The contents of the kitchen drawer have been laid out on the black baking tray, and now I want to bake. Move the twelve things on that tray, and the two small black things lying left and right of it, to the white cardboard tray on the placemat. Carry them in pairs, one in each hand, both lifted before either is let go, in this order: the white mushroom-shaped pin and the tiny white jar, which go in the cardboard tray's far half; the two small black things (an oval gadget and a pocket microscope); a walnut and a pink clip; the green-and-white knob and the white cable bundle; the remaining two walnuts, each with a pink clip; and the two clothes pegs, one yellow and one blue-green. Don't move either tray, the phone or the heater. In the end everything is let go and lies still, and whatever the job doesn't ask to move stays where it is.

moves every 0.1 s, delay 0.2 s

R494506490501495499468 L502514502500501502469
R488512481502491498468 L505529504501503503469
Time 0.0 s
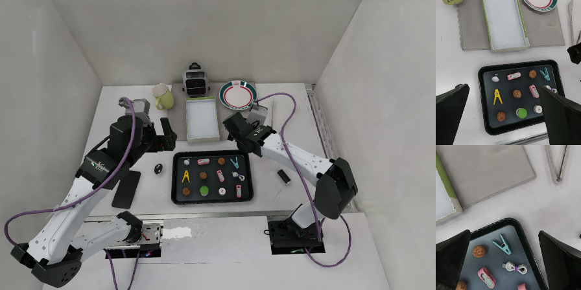C560 R535700373523563574593508465087 L459663353525546585596474486086

R484516472503487497477 L507540507501504505477
R480511470506485498500 L509538510504505505500
R480505473508485500500 L511529513507506504500
R480504475509486500500 L512525515509507503500
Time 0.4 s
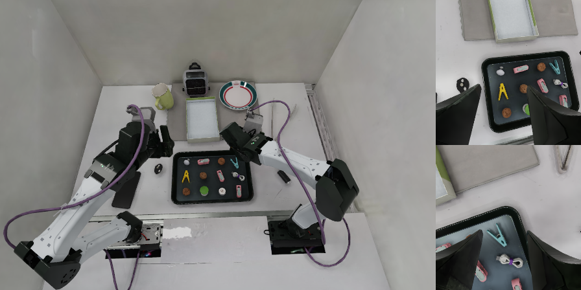C560 R533707368520564574596504471056 L459674352524551582596477486056

R481505477510486499500 L512525515509507503500
R482506478510487499500 L514524515510507502500
R483506477510487499500 L515525515509507503500
R482504478510487499500 L515527516509507503500
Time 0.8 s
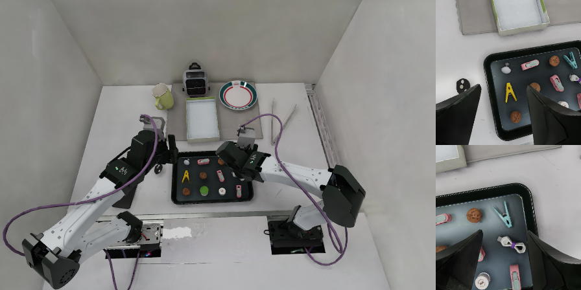C560 R526713357507563578599504489056 L461689354524554581597484482056

R481504478510487500500 L515528517508507503500
R481504478510487500500 L514528517508507503500
R482505477509488501500 L515527516508507503500
R482505477509488501500 L516526516509508502500
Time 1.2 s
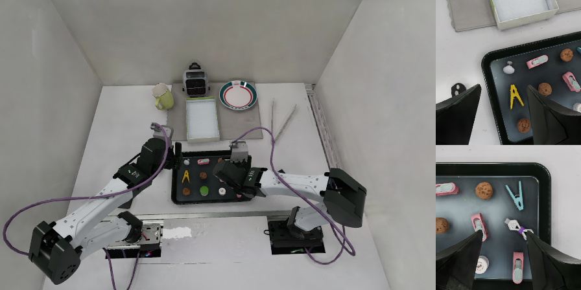C560 R521719347495560580600502505056 L463703355525555580597489476056

R486499487508492502500 L514512514509506501500
R488500489508493502500 L513510514509506500500
R489500491508494502500 L514505515509506499500
R489502487507493501500 L512510514508505500500
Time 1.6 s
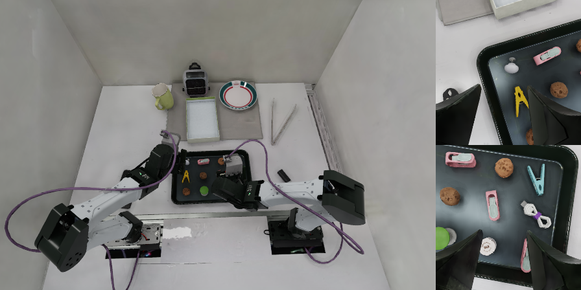C560 R515724338482557580598501521056 L465718357526557578596495471056

R492501492506495500500 L510507510506504500500
R493500495506497500500 L509502510506504500500
R495500496506498499500 L510498510507504499500
R495502495505497499500 L509501510506504499500
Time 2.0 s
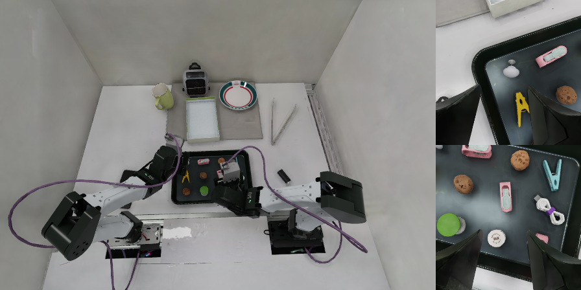C560 R512725333475554580596502529056 L466724359527556578595498468056

R496501495505497499500 L508504507505504500500
R498501497505498499500 L507502506505503500500
R498501497505498499500 L508499507505503499500
R498501497505498499500 L508499507505503499500
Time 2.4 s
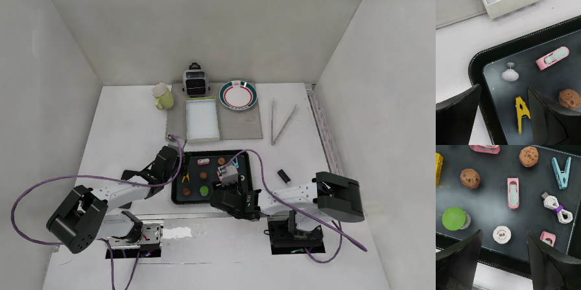C560 R510727331471553580594501533056 L467727360528555578594500467056

R498501498505498499500 L507501507504503500500
R498499499504499499500 L506499505504503500500
R499498501504500499500 L505496505504503499500
R500497503504501500500 L505494504504502499500
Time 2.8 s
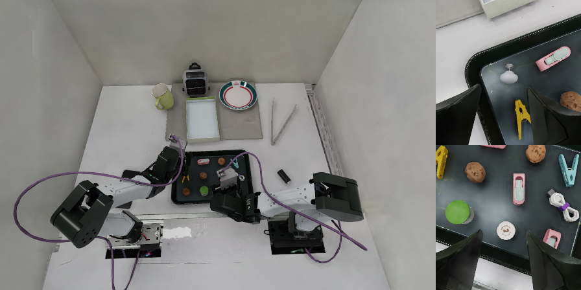C560 R509728329469553579593501536056 L468729361528555578594501466056

R500496503504501500500 L505493504504502499500
R501496503504501500500 L505494504504502499500
R502497503504501499500 L504494504504502499500
R502498503504501499500 L504495503503502499500
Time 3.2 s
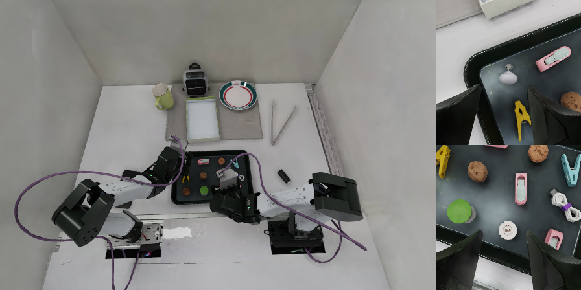C560 R508728328468553579593501537056 L468729361529555579594501465056

R502498502 L502497502
L502498501
hold
hold
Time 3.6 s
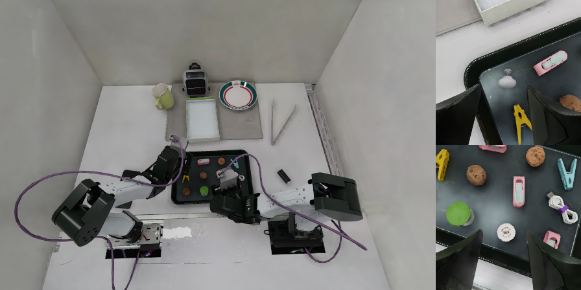C560 R509727329469550581593499536056 L469728362530552580593501464056

hold
hold
R500501500499500500491
R499501500499500500491
R499501500499500500493
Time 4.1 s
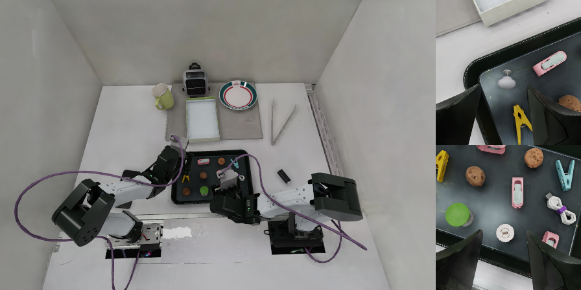C560 R509727329470549581593499536054 L469728362531552580593501463056

hold
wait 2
R499508501 L501508502
R499514502 L502514503
R498518502 L503518504
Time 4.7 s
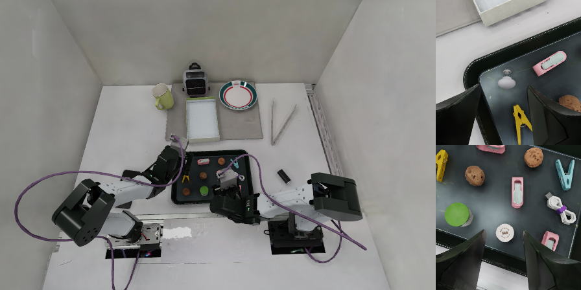C560 R509728329470550581593498536047 L469728362531552580593501463056

R498514501 L502511503
R497510502 L503505504503500498500
R496507502500499503500 L504502505503500497500
R497509502 L503504505503500498500
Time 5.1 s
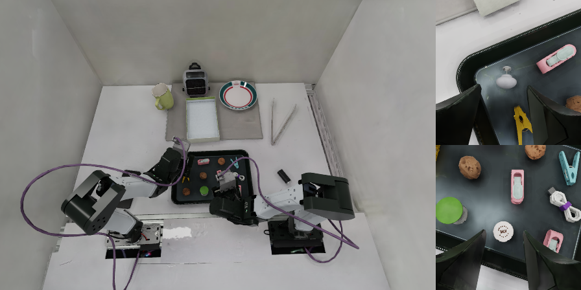C560 R509732329471550581593497536047 L469734362530555578593502463056

R498510502 L502507503
R497509502 L502507503
R497508503 L502506503
R497507502 L502503503
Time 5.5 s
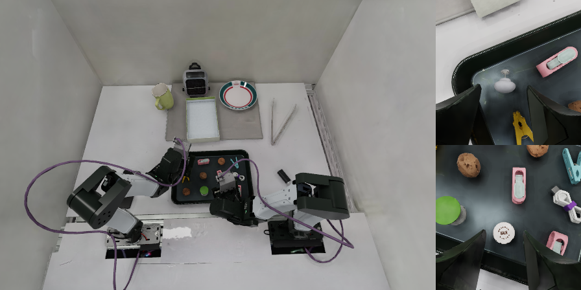C560 R509735330470550582593497536047 L470736363530554579593502463056

R498505501 L501500502
R497502500 L500498502
R497501500 L500497501
R498501500
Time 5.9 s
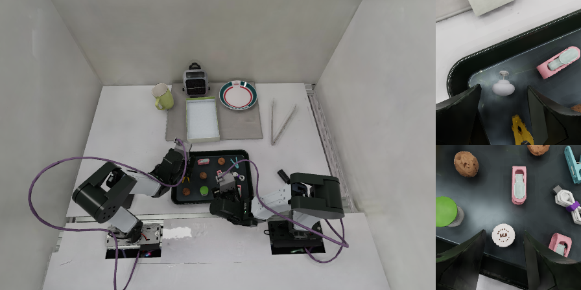C560 R509737330470549582593497536047 L471738364531553579593502463056

R499502500
hold
hold
hold
